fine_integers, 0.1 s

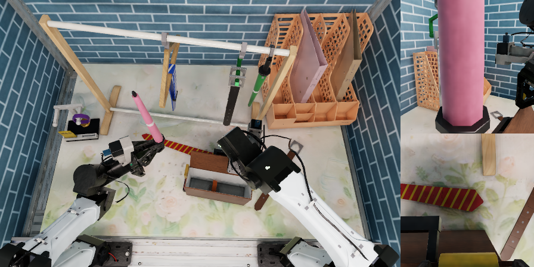R 263 -148 226, 41 -8 -91, -17 -99 1, 57. L 285 98 291, 46 -86 22, -88 -47 1, 13. Camera 53 -17 922, 38 0 -92, 1 -100 0
26339,-14753,22627,30175,-2483,6512,5703,28522,9823,29082,13585,-8062,16795,1270

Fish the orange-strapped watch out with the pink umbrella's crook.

24318,-15121,27160,30030,-2118,7129,5034,28522,9824,29088,13579,-8077,16788,0
